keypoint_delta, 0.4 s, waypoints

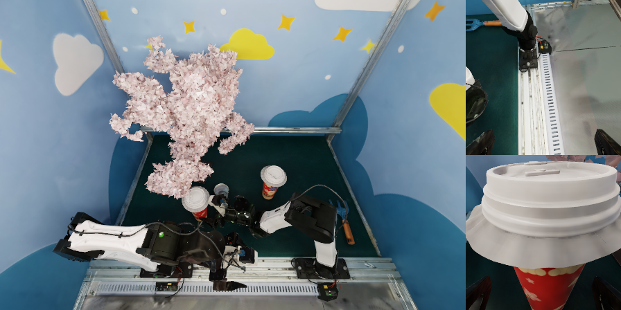R -102 768 336, -94 19 29, 30 2 95, 91. L 37 620 102, 77 63 -9, -11 -1 -99, 91. Camera 888, 1 77 64, 100 -1 0

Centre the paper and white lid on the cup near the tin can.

R537488493498498496500496505 L500500499500500497500500506
